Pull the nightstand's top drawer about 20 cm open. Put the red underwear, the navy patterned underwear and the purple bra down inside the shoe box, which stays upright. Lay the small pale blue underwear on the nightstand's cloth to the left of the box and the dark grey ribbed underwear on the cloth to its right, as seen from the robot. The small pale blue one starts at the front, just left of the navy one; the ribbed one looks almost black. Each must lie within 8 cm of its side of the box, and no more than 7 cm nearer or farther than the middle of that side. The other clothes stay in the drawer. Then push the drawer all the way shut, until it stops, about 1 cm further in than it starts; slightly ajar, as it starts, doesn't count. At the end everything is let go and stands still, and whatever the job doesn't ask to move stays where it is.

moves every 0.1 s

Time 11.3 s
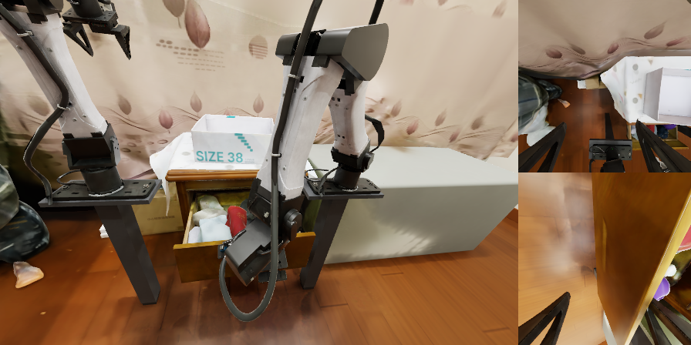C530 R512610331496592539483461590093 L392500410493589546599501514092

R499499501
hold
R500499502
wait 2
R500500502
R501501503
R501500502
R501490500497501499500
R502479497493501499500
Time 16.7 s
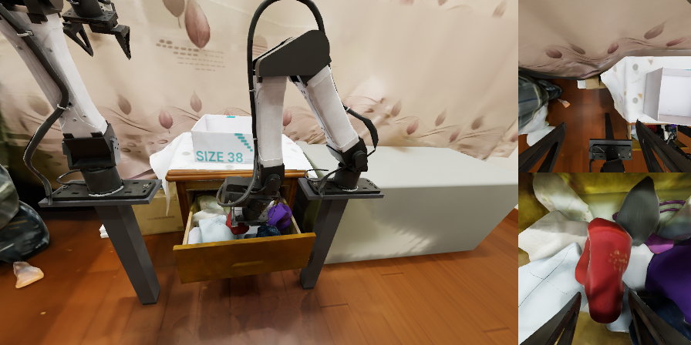C530 R495616363472590534595519526062 L393500410493589546599501514092

R491500494497497501491
R490499493497497502491
R490499493497497502491
R490499494497498502491
R492499495498499501491
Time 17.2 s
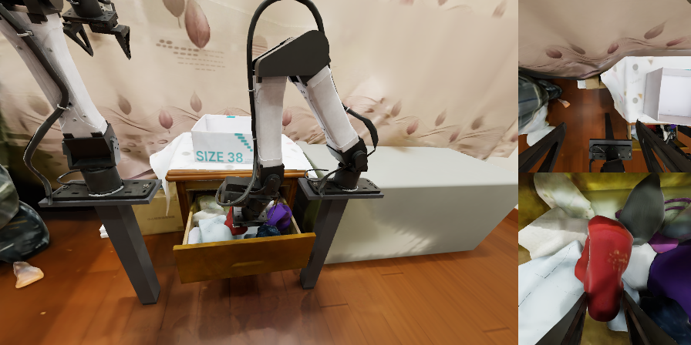C530 R494616362472590533594520528045 L393500410493589546599501514092

R493499496498499501491
R496499497499499501491
R499500499499500500491
R499500499500500500495
R499500499500500500495
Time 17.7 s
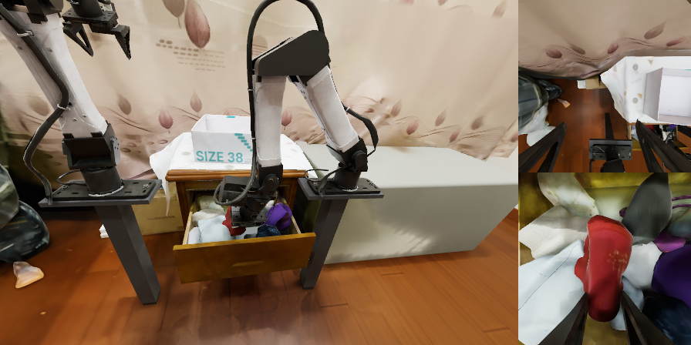C530 R492616361471590531594521528041 L392500410493589546599501514092

R500500500500500500495
R500500500500500500506
hold
hold
R501488497
R502476493
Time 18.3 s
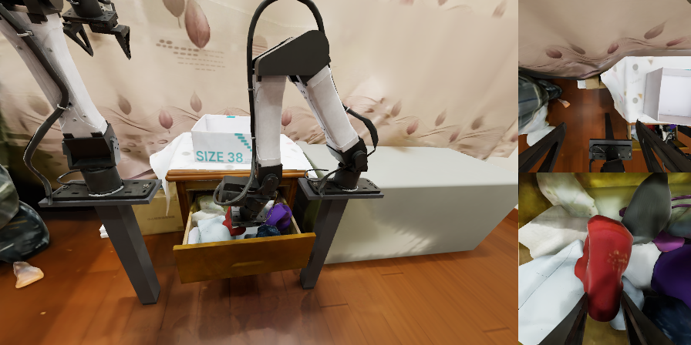C530 R494615361473591532594518528041 L392500410493589546599501514092

R499457490
R492443487499501505500
R490428491499501507500
R489420496499502507500
R485413499499502508500
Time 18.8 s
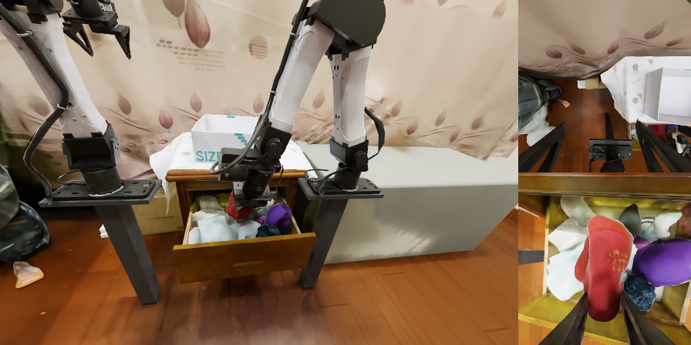C530 R496592359478592532595513529041 L392500410493589546599501514092

R481410500499501509500
R480410505499502509500
R479412510500502508500
R474415519500503507500
R471417524500503507500
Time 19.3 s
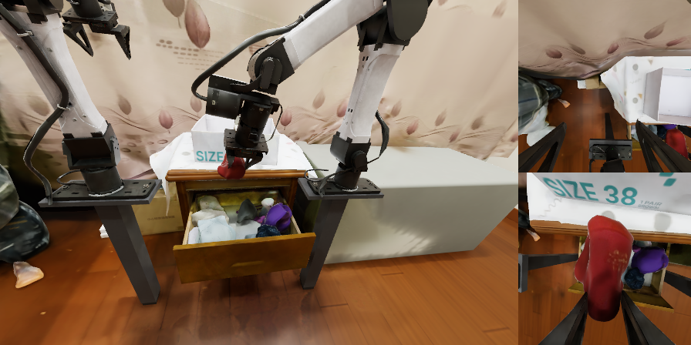C530 R489558363476592532595516526041 L392500410493589546599501514092

R467420531500503507500
R466423536501503506500
R465433546501503505500
R465447554501502502500
R471466564501502499500
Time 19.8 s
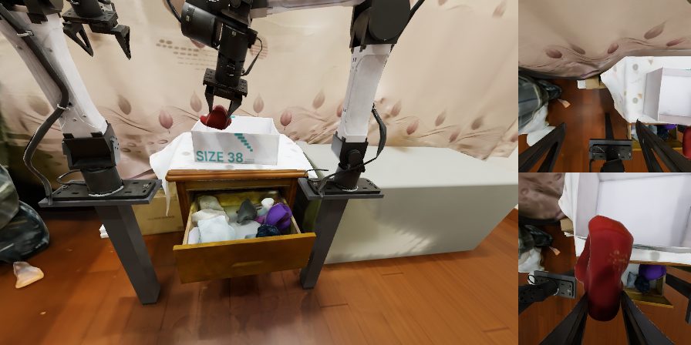C530 R475530381473591533596522517041 L392500410493589546599501514092

R473477570502501499500
R478489574
R480497575501499499500
R484513569
R484526561501497499500
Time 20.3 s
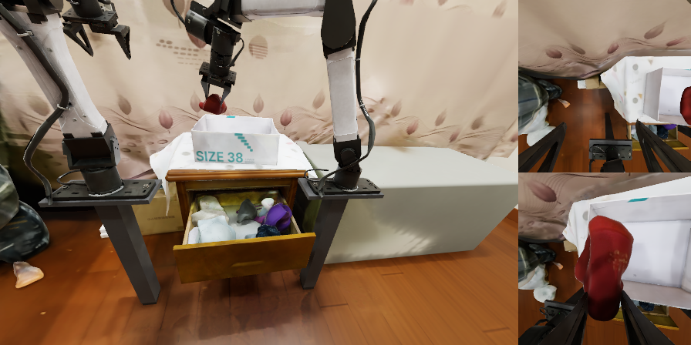C530 R466529413475591535597522511041 L392500410493589546599501514092

R489549540501497499500
R492564525500497499500
R502574509499497496500
R506579502497498494500
R509565500498499494500
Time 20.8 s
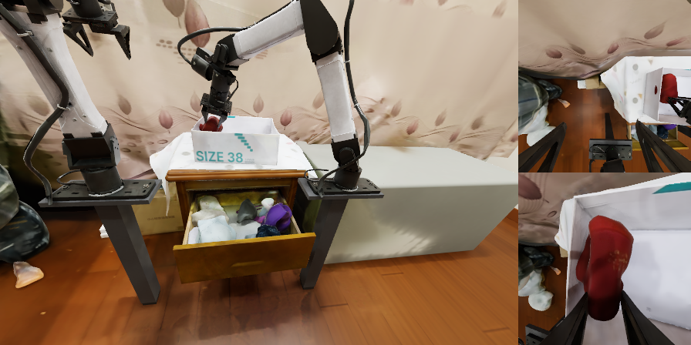C530 R461553423472589535596525514041 L392500410493589546599501514092

R510550499498499495500
R509537500499500496500
R508533501
R508525500499501497500
R509518499499501497500
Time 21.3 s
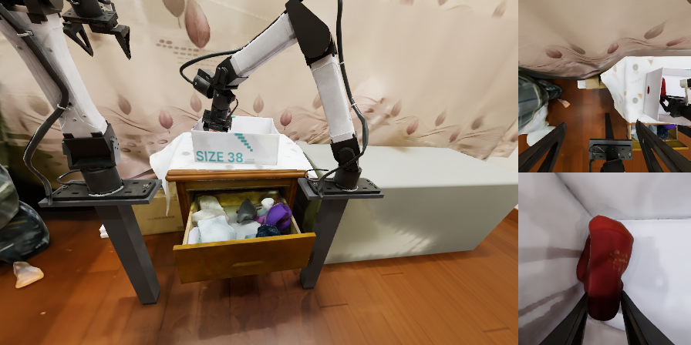C530 R461564423472590534596524515041 L392500410493589546599501514092

R509513500499501497500
R509512500499501497500
R509512499499501497500
R509512500499501497500
R509511500499501497500
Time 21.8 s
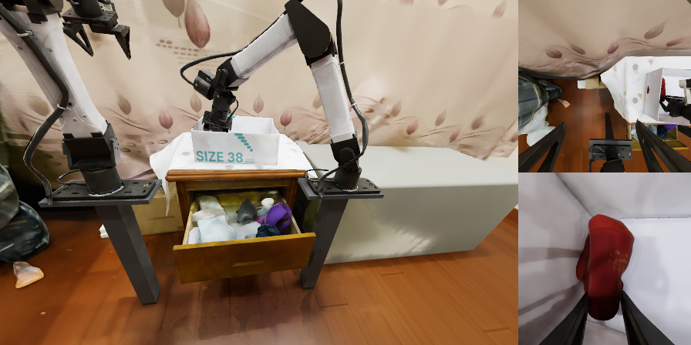C530 R461565422472590534596524515041 L392500410493589546599501514092

R508509500499501497500
R507507500
R505505501
R504504501
R503502501
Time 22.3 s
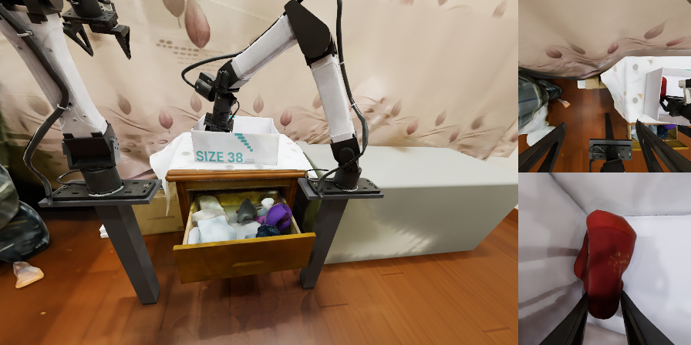C530 R463567422473590534596523515040 L392500410493589546599501514092

R502502500
R501502500
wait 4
R500500500500500500524
R500500500500500500524
R498497501501500501512
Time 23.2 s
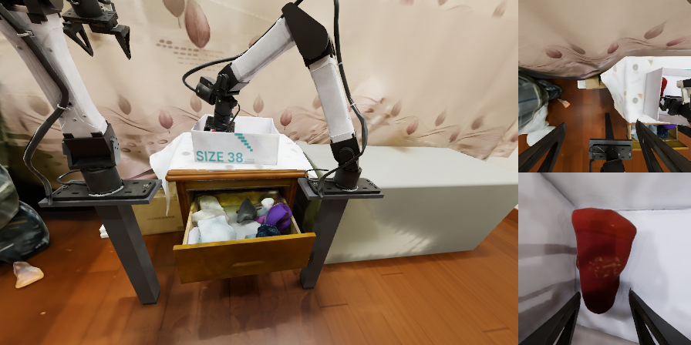C530 R465569422477592533597520514063 L392500410493589546599501514092

R495491501
R494490500502499502500
R494491500
R496477498
R498464497
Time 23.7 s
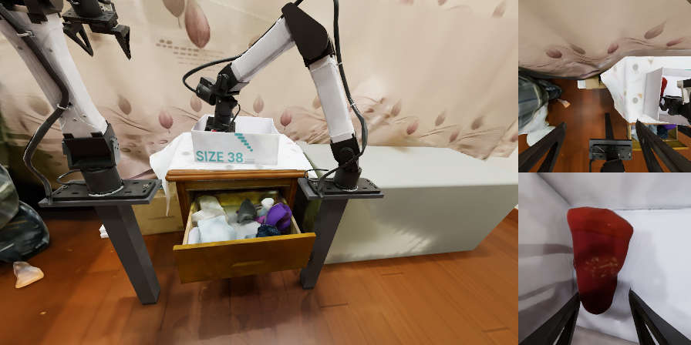C530 R466570422480593532598517513063 L392500410493589546599501514092

R499436496502500504500
R497411495503500507500
R498401486503499509500
R503406475502498509500
R516435454499496505514
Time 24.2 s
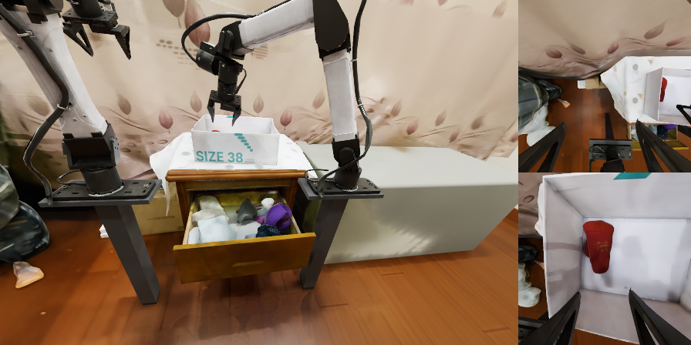C530 R472544416483594530598514514067 L392500410493589546599501514092

R524460439496495501514
R534481429493494498517
R540495426491495496511
R543509428492496496509
R544517430493496496500
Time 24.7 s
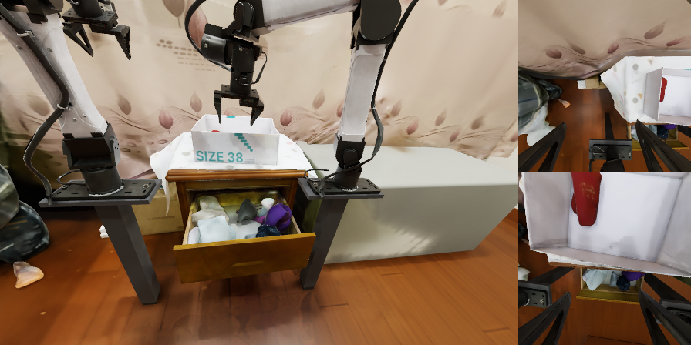C530 R488540389488597522597507522090 L392500410493589546599501514092

R545529436496496496500
R545538442498497497500
R544544447500498497500
R545547451501499497500
R538554458496500496500
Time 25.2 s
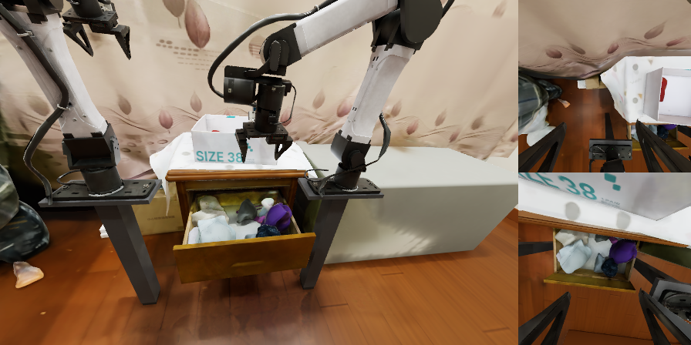C530 R507559365495598520595499531091 L392500410493589546599501514092

R532560464491501495500
R522569470482501493500
R518577472474500489500
R519574477475499488500
R522564481479497489500
